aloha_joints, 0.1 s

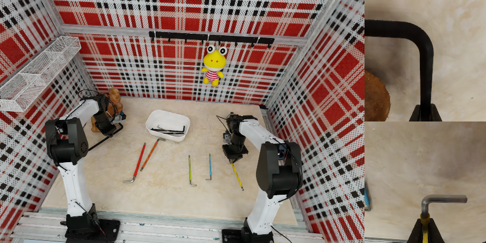R joints 6 111 83 -73 1 -6, 313 -270 66, -20 -5 -98, 24 -97 0, 8. L joints 9 130 106 -68 0 48, 428 373 44, -2 0 -100, -63 -77 1, 10. Camera -53 -29 802, 63 1 -78, 6 -100 3
[0.159, 2.267, 1.859, -1.182, -0.005, 0.842, 0.11, 0.113, 1.944, 1.455, -1.267, 0.019, -0.113, 0.09]

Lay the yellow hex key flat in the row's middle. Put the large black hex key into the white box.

[0.157, 2.214, 1.921, -1.286, -0.005, 0.840, 0.00, 0.110, 1.910, 1.488, -1.305, 0.018, -0.117, 0.00]
